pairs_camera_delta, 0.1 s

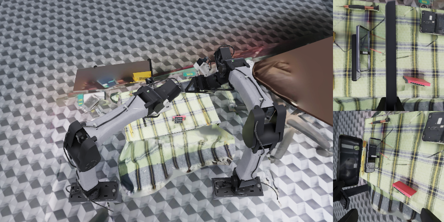R 118 -92 897, -66 26 70, 72 -2 69, 75. L -38 -23 882, -2 -2 100, 95 -31 1, 10. Camera 950, -2 -46 -89

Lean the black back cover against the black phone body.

R: position x=+46 y=+22 z=-23 rotation rx=+5.2 ry=+4.7 rz=-5.9 grip=+1 | L: position x=-29 y=+18 z=+5 rotation rx=-2.6 ry=-11.0 rz=+5.1 grip=-10
